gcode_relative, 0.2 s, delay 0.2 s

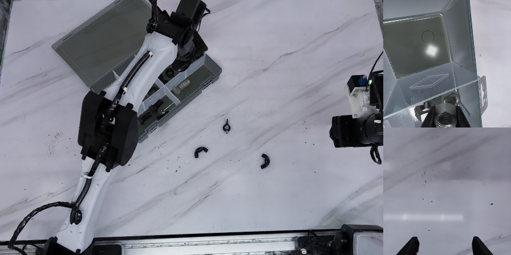R 252 -320 127, 25 0 -97, 2 -100 0, 59. L 512 27 47, 32 -17 -93, 44 -84 30, 23. Camera 12 40 901, 33 -1 -94, -4 -100 0

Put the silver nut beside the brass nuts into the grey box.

T1 G91 G1 X0.0 Y0.0 Z0.0 A0.0 B0.0 C0.0 S59.7
T2 G91 G1 X-0.4 Y-0.2 Z-0.6 A0.0 B0.0 C0.0 S6.3
